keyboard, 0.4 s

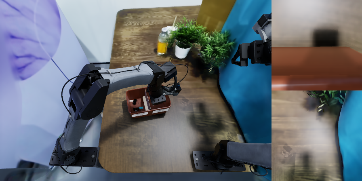R 372 345 338, 1 87 49, 100 0 -3, 91. L 88 615 333, 18 98 1, 18 -3 -98, 18. Camera 667, -4 84 55, 100 4 0

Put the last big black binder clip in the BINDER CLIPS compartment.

L> d6 r18 w4 i1 l2 x4
